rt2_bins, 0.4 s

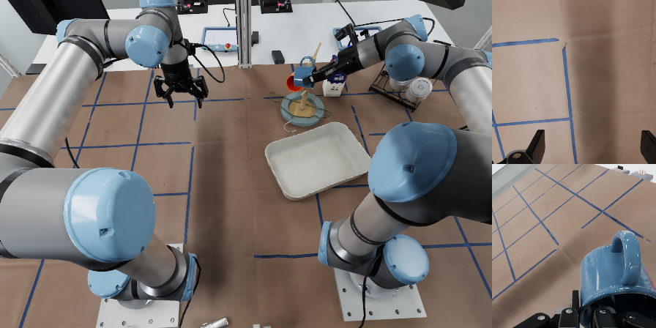R 545 -191 328, 15 77 -62, 78 -48 -40, 11. L 467 199 311, -12 -1 -99, -9 -100 2, 88. Camera -121 24 940, 51 0 -86, -4 -100 -2

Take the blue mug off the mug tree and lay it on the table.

0 138 90 99 120 176 84 255 128 128 128 128 128 128 0
